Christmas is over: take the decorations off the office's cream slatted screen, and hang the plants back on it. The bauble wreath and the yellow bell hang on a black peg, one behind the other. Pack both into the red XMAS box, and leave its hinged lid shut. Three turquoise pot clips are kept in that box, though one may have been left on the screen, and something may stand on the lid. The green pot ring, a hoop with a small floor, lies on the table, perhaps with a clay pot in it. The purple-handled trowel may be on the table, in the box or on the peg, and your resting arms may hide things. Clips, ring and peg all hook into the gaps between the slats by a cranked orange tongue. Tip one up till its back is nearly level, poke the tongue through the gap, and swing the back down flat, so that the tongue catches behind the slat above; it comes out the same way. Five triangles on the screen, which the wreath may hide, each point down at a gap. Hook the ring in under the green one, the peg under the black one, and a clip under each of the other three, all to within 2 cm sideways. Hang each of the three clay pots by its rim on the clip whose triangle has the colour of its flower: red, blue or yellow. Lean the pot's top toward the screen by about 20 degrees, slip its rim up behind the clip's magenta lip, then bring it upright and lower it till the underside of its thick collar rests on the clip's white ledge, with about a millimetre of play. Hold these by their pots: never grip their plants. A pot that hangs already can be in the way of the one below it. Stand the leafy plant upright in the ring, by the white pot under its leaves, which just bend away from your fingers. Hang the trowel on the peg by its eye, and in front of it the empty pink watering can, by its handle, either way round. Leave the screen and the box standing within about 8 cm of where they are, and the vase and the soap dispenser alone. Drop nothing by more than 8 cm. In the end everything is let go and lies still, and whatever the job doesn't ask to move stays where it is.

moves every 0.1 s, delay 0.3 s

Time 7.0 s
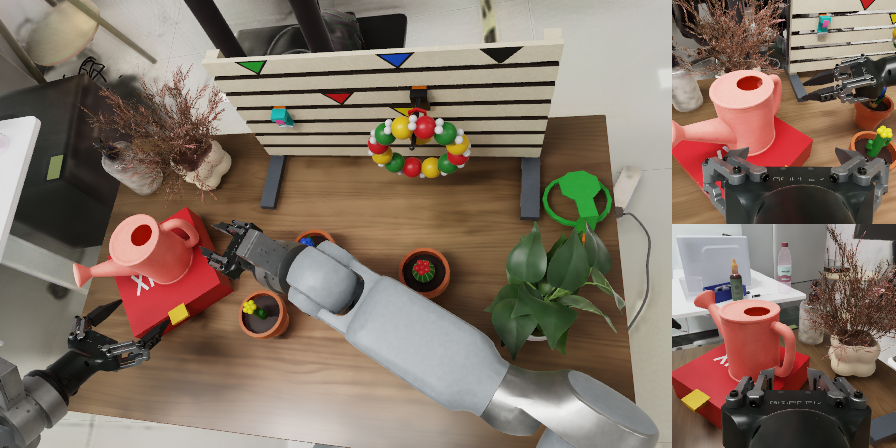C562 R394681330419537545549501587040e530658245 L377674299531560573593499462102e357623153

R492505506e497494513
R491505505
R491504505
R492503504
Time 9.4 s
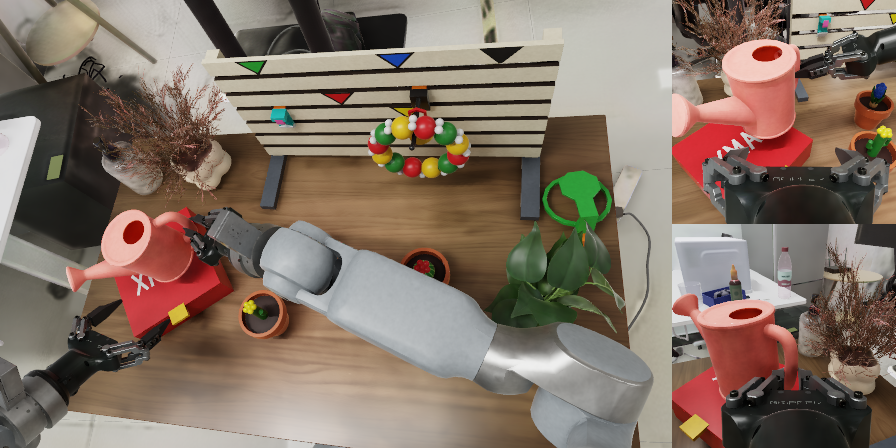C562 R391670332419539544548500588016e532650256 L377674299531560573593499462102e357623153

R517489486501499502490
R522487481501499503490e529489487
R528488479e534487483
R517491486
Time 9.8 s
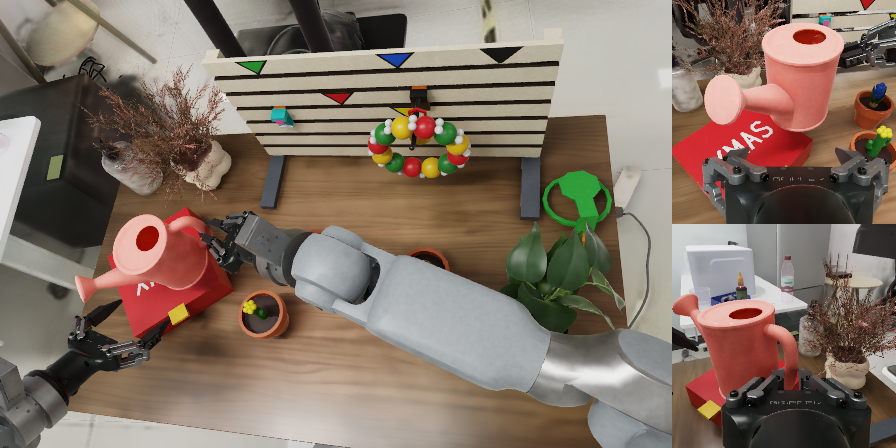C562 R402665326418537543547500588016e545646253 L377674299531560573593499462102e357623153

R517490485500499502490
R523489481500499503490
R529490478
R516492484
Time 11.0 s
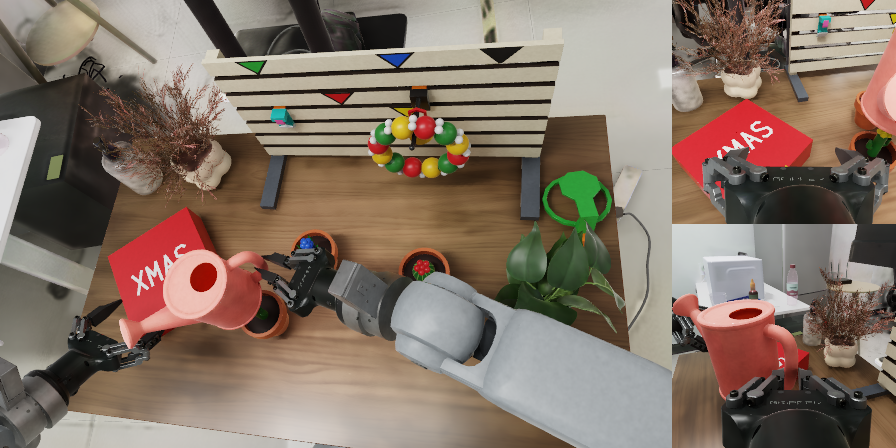C562 R430658307416533542545502589016e573633231 L377674299531560573593499462102e357623153

R517505486500501500490
R521508483
R527514479499502500490
R516509486e507489479
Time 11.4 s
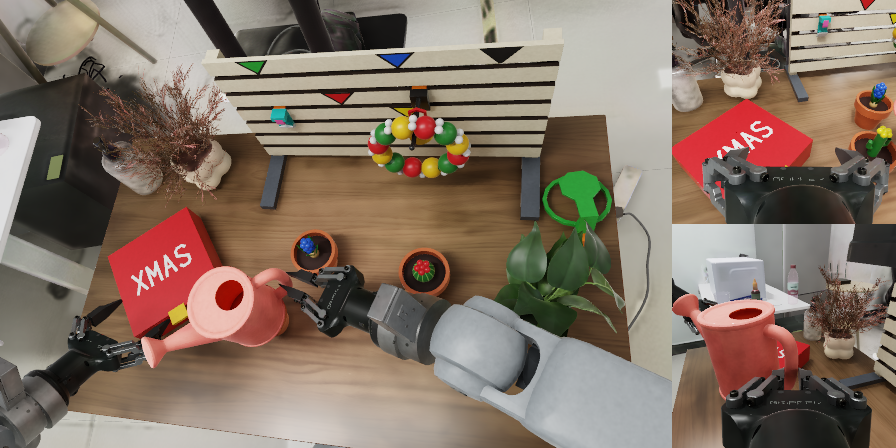C562 R440660300416532543546502589016e580626221 L377674299531560573593499462102e357623153

R514512487499501499490e505492482
R519515487
R524522484499502499490
R516516489
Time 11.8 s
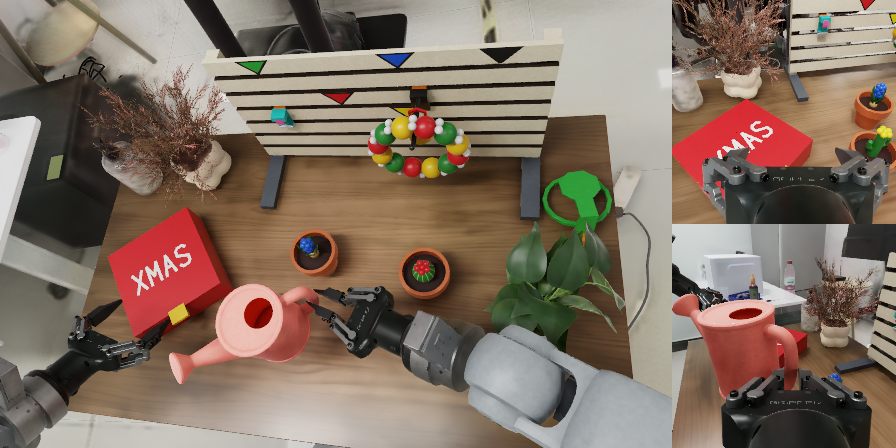C562 R448665294417533544548502588016e585619212 L377674299531560573593499462102e357623153

R514516488499501499490
R518519488500501499490
R524527485498502498490
R515517490
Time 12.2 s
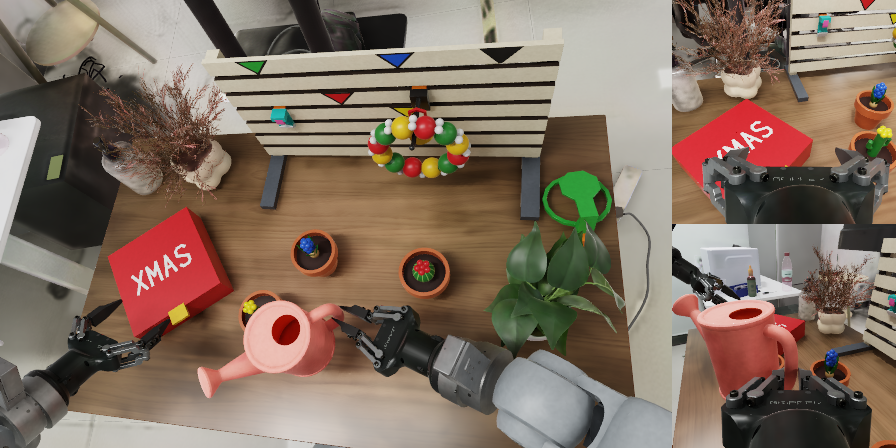C562 R456671290418534546549502587016e587614206 L377674299531560573593499462102e357623153

R514518491499502499490
R516522489
R521530486499502498490
R513518492
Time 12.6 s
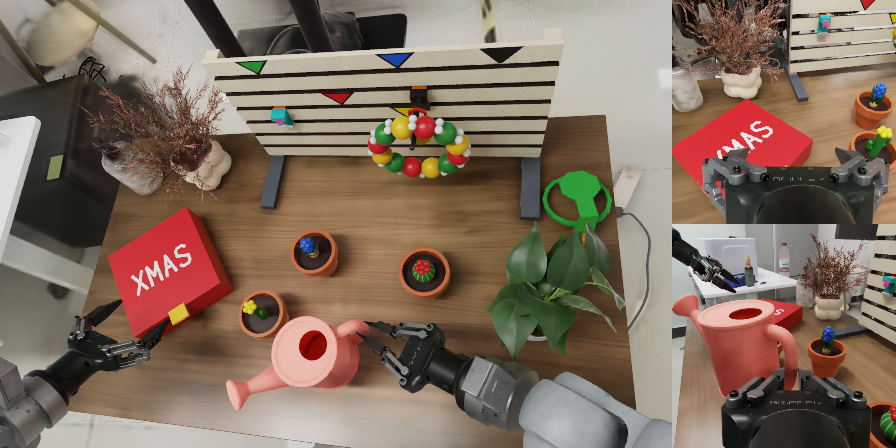C562 R463679285420537547551501586016e589609202 L377674299531560573593499462102e357623153

R503517497
R498519500e494518497
R499522499e493519497
R500512501
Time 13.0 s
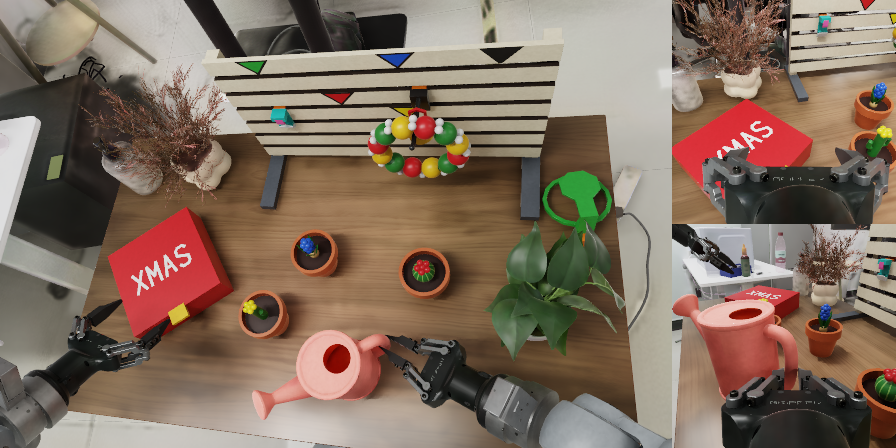C562 R469688282421538548553500585016e589608200 L377674299531560573593499462102e357623153

R499509501
R498508501
R498509501
R498508500
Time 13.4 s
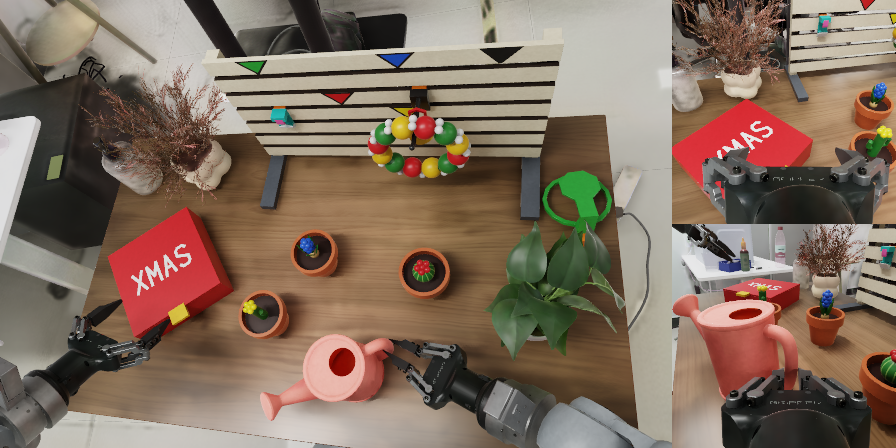C562 R469695282422539549553501585016e587613200 L377674299531560573593499462102e357623153

R498506499
R498505499
R499506499
R500508498
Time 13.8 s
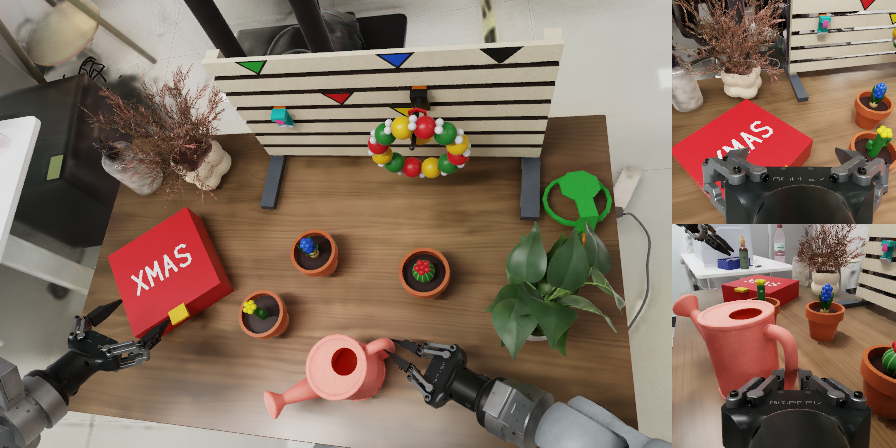C562 R469698282422538549553500585016e586616200 L377674299531560573593499462102e357623153

R500509498
R500508497
R500506497
R500505496
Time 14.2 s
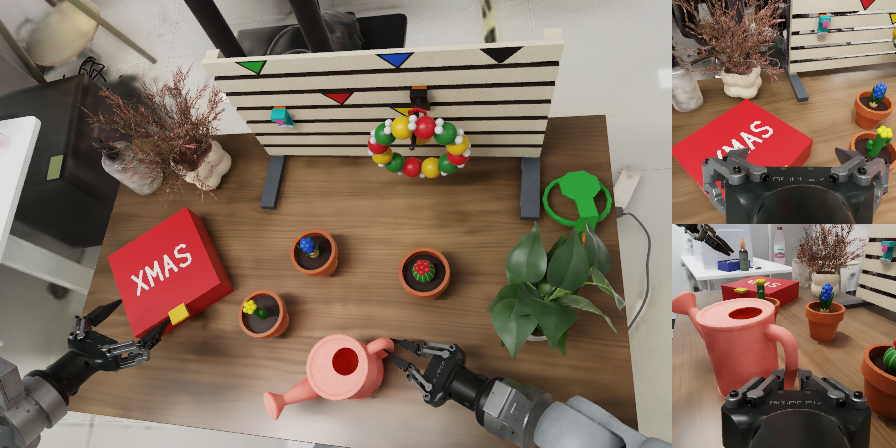C562 R469699283421537549553500585016e586617201 L377674299531560573593499462102e357623153

R500505496
R500505496
R500505496
R500504497
R500504497
R501504497
R501504498
R501503498
R501503498
R501503498
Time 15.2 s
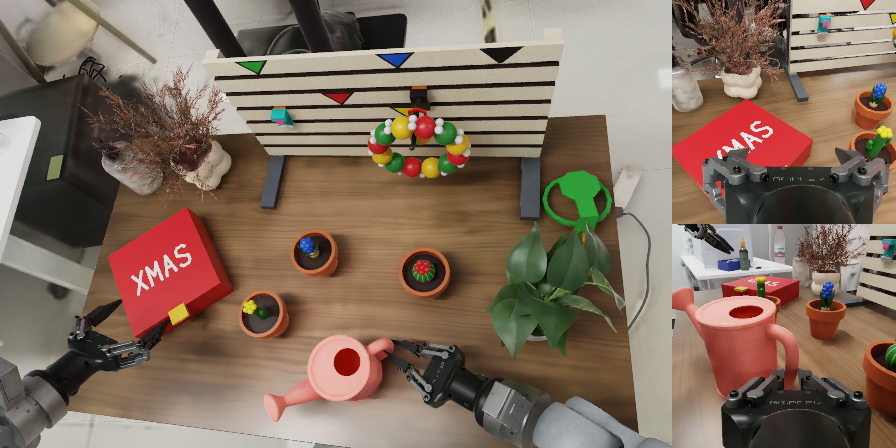C562 R469700282421537549553500585016e585618201 L377674299531560573593499462102e357623153

R501503498
R501503498
R501503498
R500503498
R500502498
R501502499
R501503499
R501503499500500500520
R501503499500500500521
R500501499500500500517
R498495503501500501506
R498495503
R499496503
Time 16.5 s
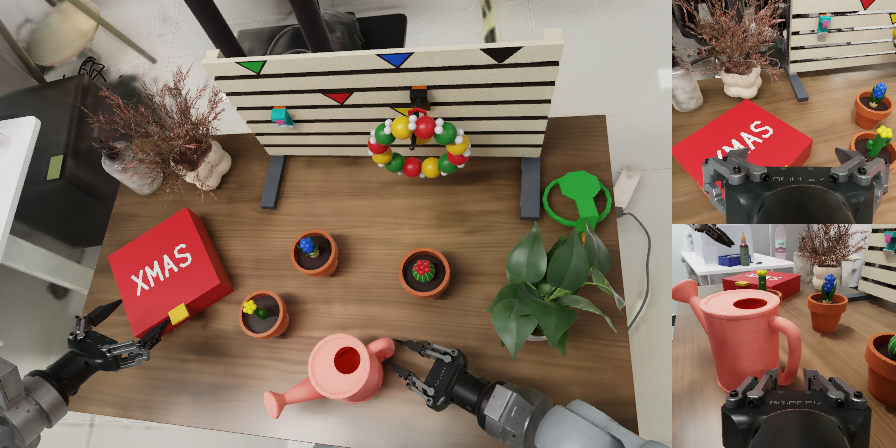C562 R469703281421539548553501585032e585618200 L377674299531560573593499462102e357623153

R499497502
R499498502
hold
hold
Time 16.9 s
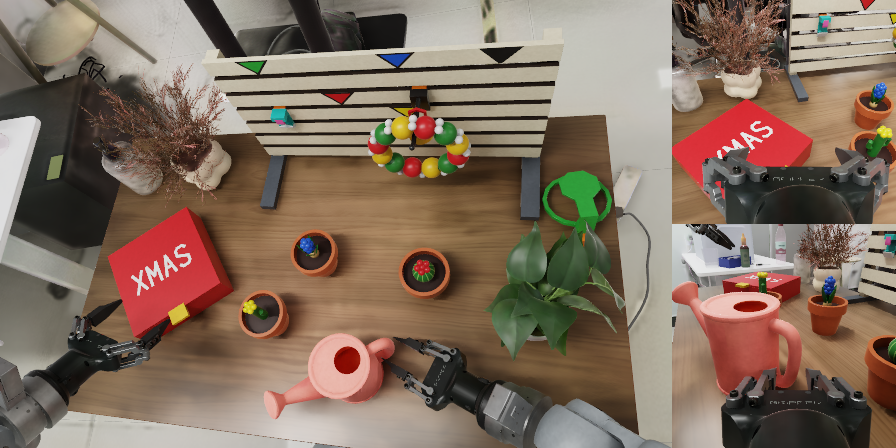C562 R469702281421538549553501585035e585618200 L377674299531560573593499462102e357623153

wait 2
R510495494
R517492489
R519494486
R510497491
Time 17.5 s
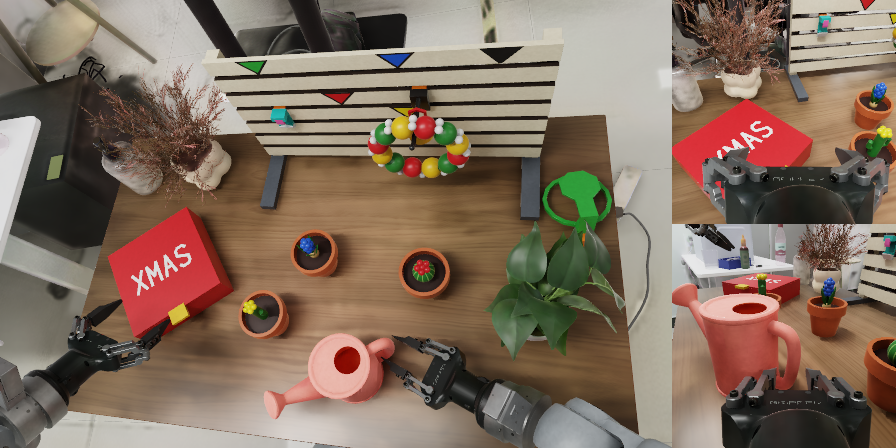C562 R469701282421537549553500585035e586618200 L377674299531560573593499462102e357623153

R508498493
R509496492
R510497492
R508498493
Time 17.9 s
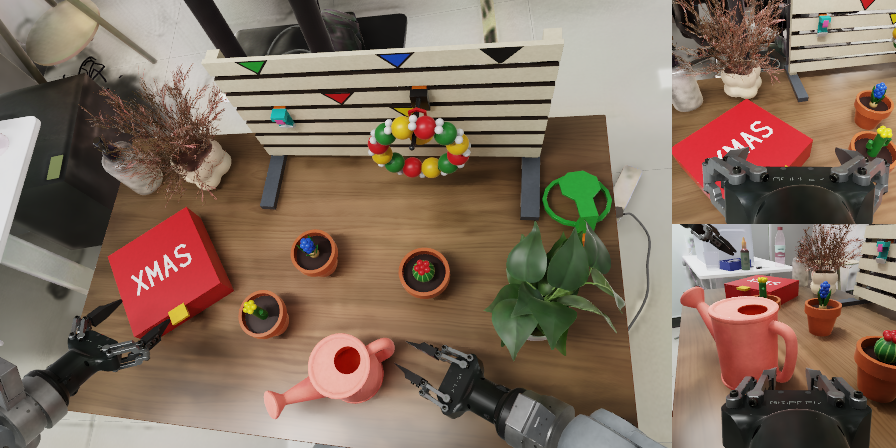C562 R475698279421537549553500585035e588611198 L377674299531560573593499462102e357623153

R506499494
R505499495
R504499495
R505499494
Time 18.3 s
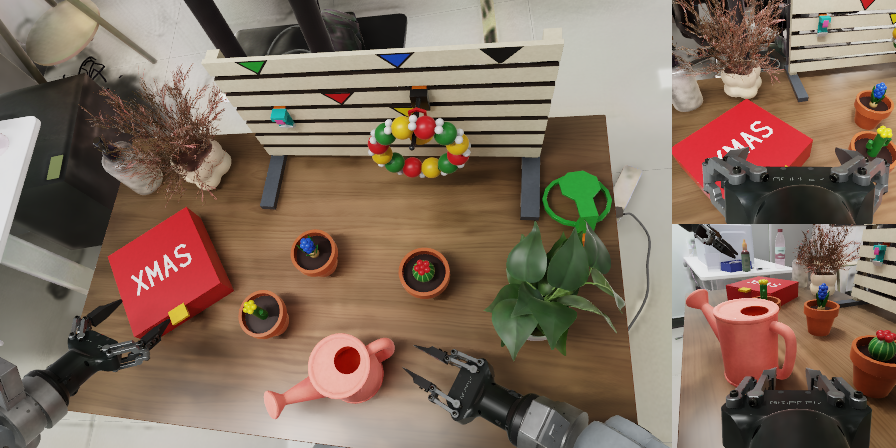C562 R478697277421537549553500585035e589607198 L377674299531560573593499462102e357623153

R505499494
R503501495
R501501497
R500501497
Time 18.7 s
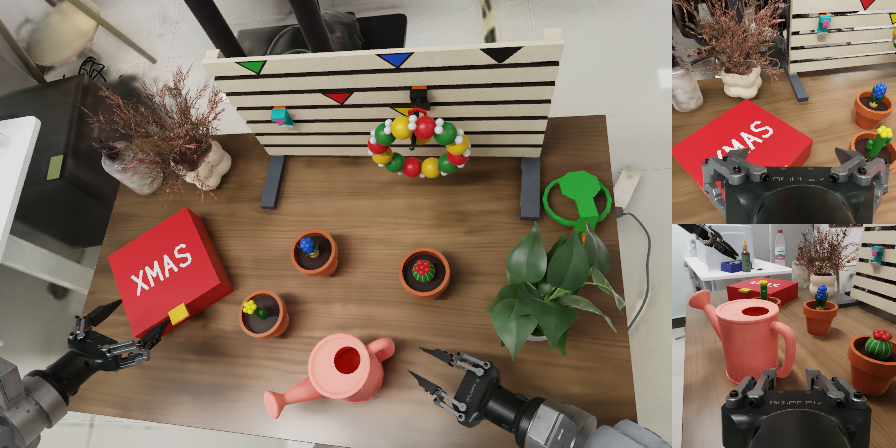C562 R480696276421537549553500585035e590605197 L377674299531560573593499462102e357623153

R500501497
R501502498
R501502498
R501502498
R500501498
R500501499
hold
L505500502500503500500e496502504
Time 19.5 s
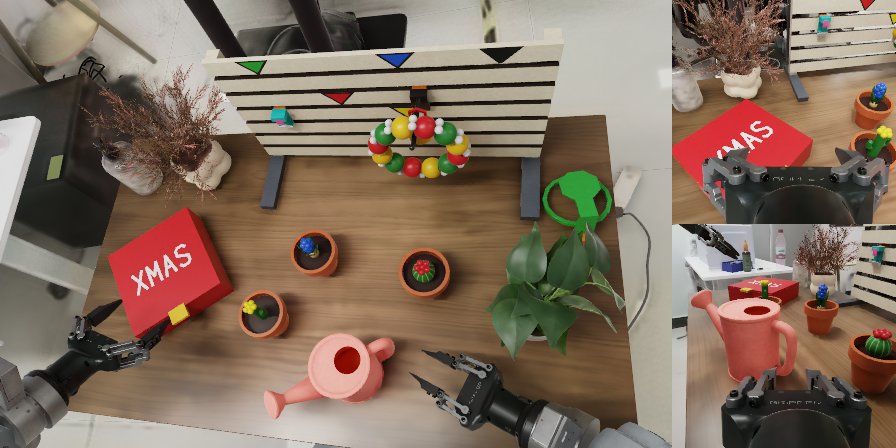C562 R481696275421537549553500585035e590604197 L377674299531560573593499462102e357623153

L517502509502510501500e484507515
L532504515503519502500e469513531
L541507517503528504500e458516547
L541511516503533508500e451513561
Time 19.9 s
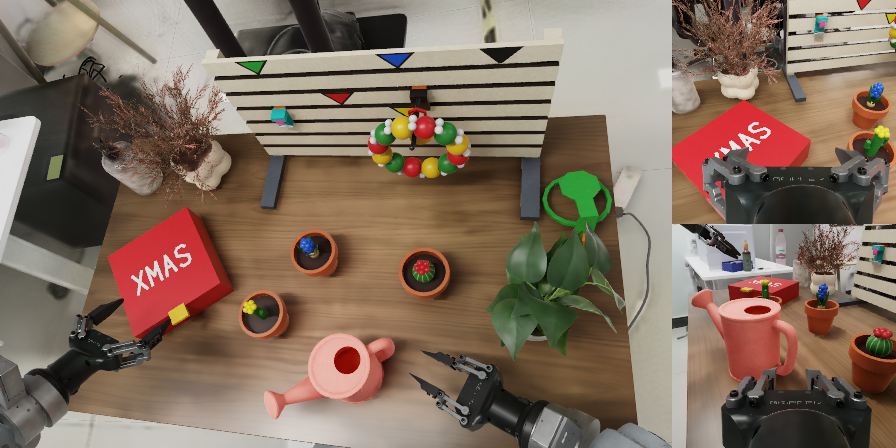C562 R481696274421537549553501585035e590604197 L379674300534560573591499458102e355624155

L533517512502536512500e450506570
L519521507500536516500e453497574
L499522506499533520500e458487573
L482520505498529521500e465479566
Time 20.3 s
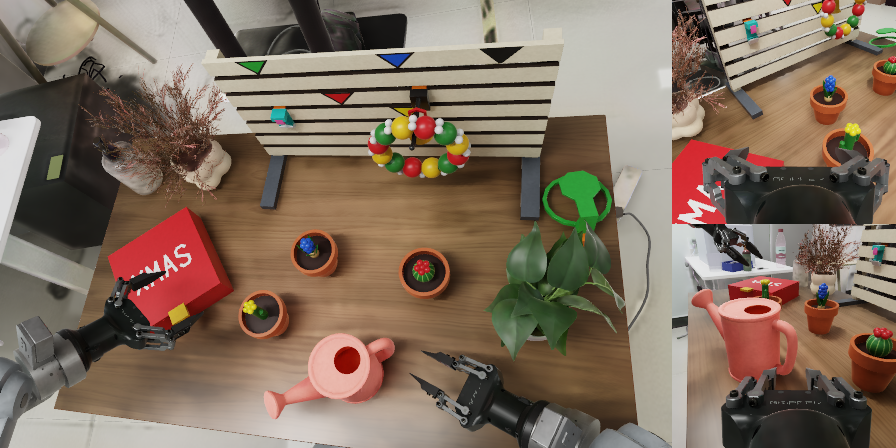C562 R481696274421537549553500585035e590604197 L395678305556562556565509425102e338628174

L471516506497523521500e474476556
L468511507497516518500e482478541
L478505505498509511500e490485524
L490503502500503504500e497494508
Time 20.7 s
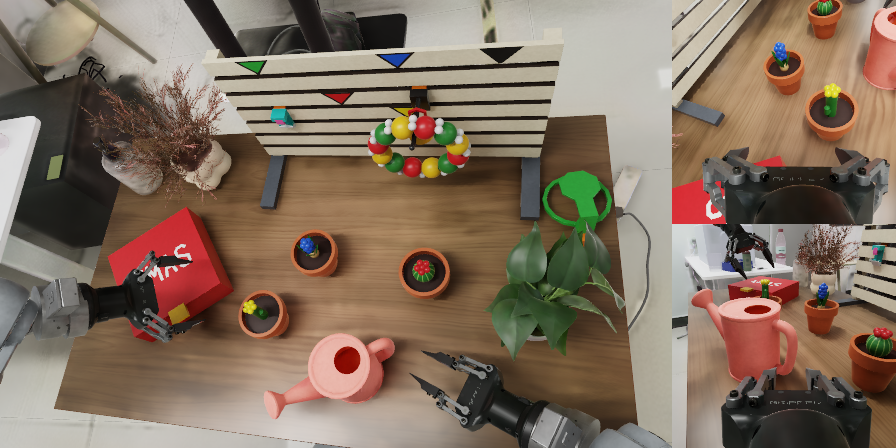C562 R481696274421537549553500585035e590604197 L394686307555579527520519404102e321623201

L498502500
hold
hold
hold
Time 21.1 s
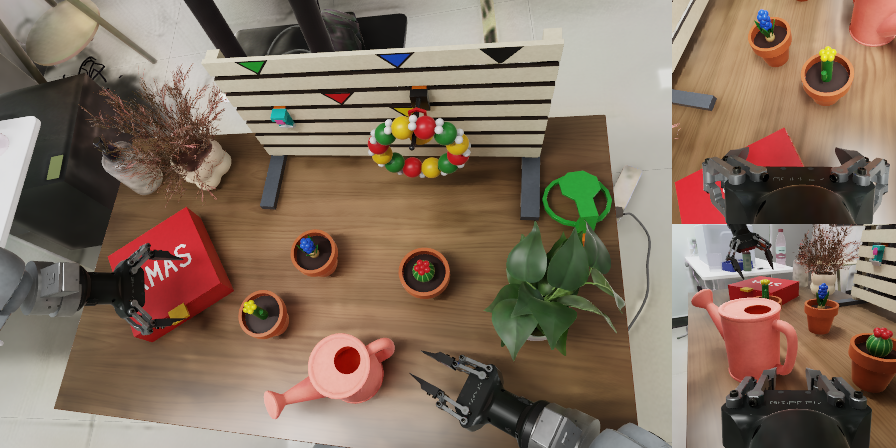C562 R481696274421537549553500585035e590604197 L387688308547586519506518402102e317618211

L502500500500502500500e500500503
L508499499500505500500e499500508
L516498499501510501500e499500515
L522498498502514502500e499499521
L525497495503518502500e499497525
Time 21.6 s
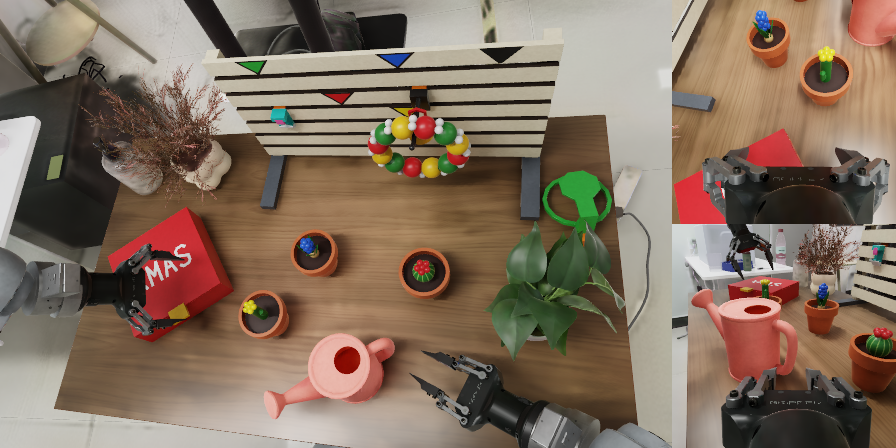C562 R481696274421537549553500585035e590604197 L388688308547586518504519402102e316618212

L525497493504521503500e498495528
L520498492504523506500e498492531
L514498490503525508500e498488533
L506498490503525509500e498484531
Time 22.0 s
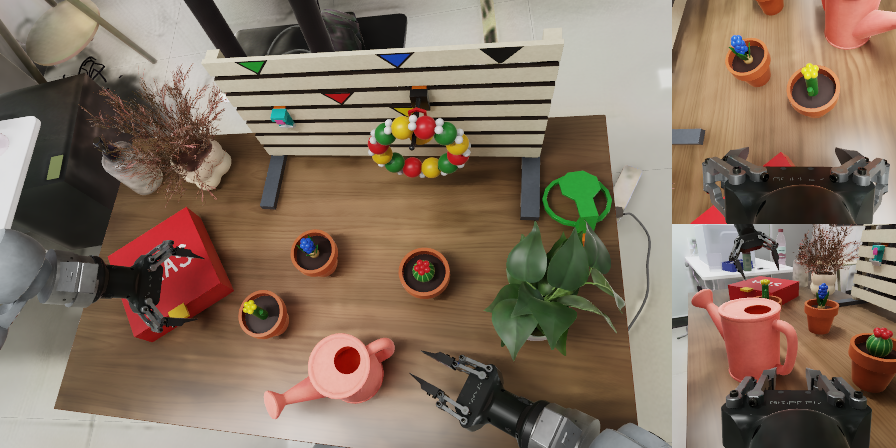C562 R481696274421537549553500585035e590604197 L396687307548587511482522404102e316617221

L496500491504524510500e498480527
L486501491504523512500e497477523
L478500492503522513500e497476520
L473499494502519513500e497476516
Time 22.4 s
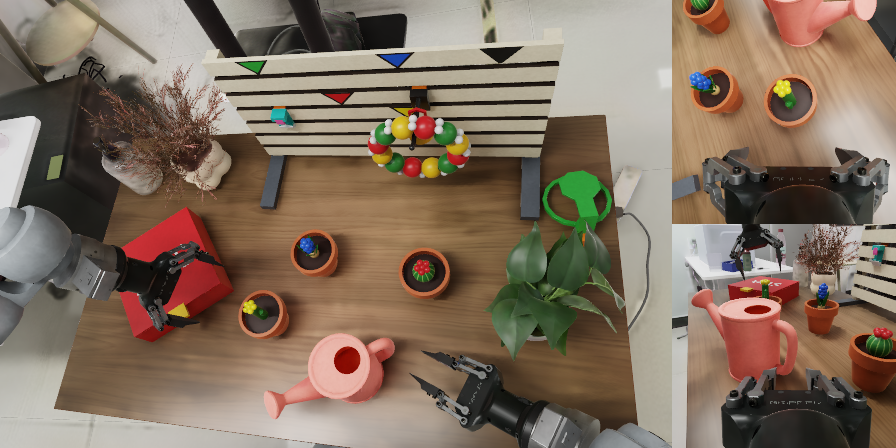C562 R481696274421537549553500585035e590604197 L400687303539592500448522418102e315611233

L469498496501516513500e497477511
L467498497501514512500e497479507
L469497498501511510500e497482502
L473497498501509508500e498485500
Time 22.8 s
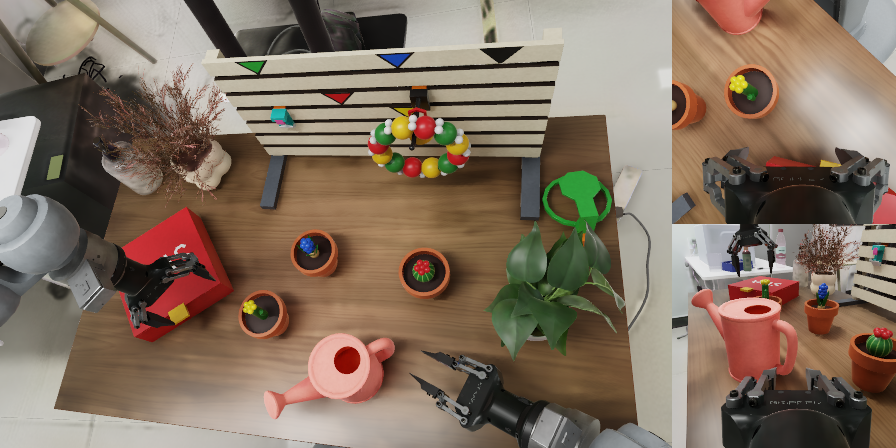C562 R481696274421537549553500585035e590604197 L391687300521598494423512438102e314602240

L480497499500506506500e498489500
L488498499500503504500e499494501
L495499500e500498500
hold
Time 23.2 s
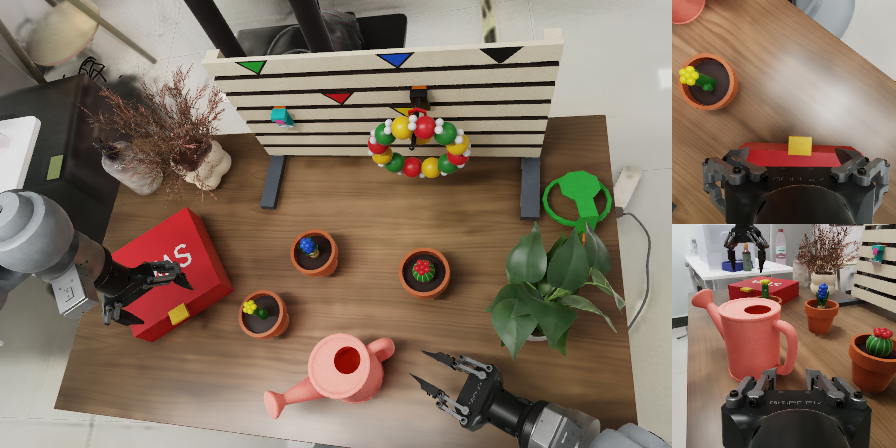C562 R481696274421537549553500585035e590604197 L379686299506600493413502451102e313595242

hold
hold
hold
hold
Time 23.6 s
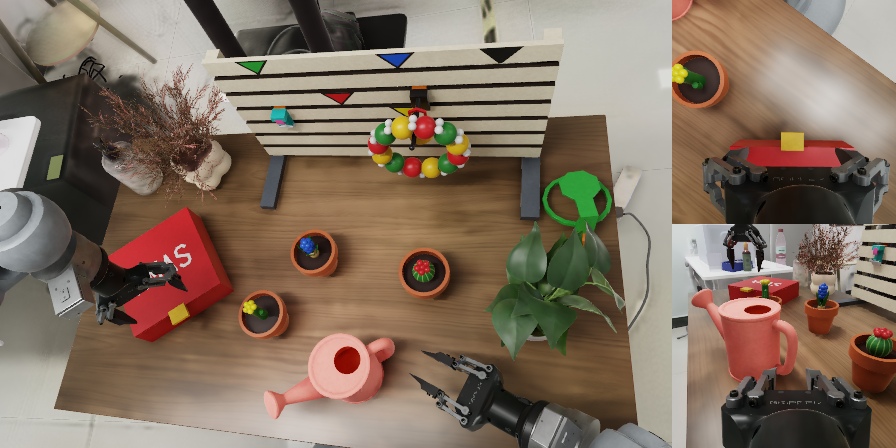C562 R481696274421537549553500585035e590604197 L377686299504600493412500452102e312594242

hold
L500503499500500500477
L500507498500500500477
L501509497500500500463
L501510497499500500475
L502515497499500500485
L502519498
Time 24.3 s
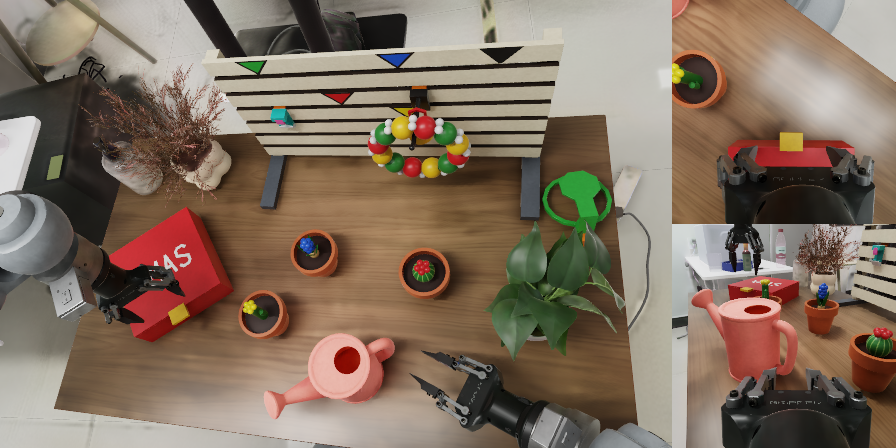C562 R481696274421537549553500585035e590604197 L376687299503600493412500452079e312594242

L501517497
L501514498e500499502
L500512499e500498502
L500509500
